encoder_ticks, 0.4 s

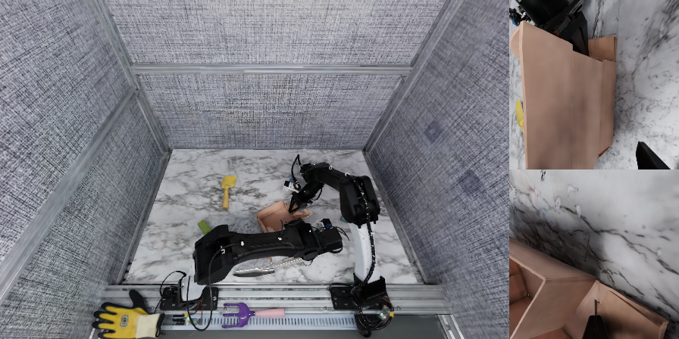R joints 16 132 97 -67 -39 -18, 347 -96 13, -32 56 -77, 37 -67 -64, 0. L joints -76 114 95 -59 -39 -7, 202 -80 130, 66 -1 -76, -69 -43 -59, 60. Camera -124 72 881, 64 0 -77, 0 -100 0
2226,3555,3157,1291,1606,1845,0,1181,3347,3127,1381,1604,1965,60

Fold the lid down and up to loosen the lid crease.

2223,3559,3156,1303,1630,1848,0,1181,3325,3119,1351,1624,1976,60
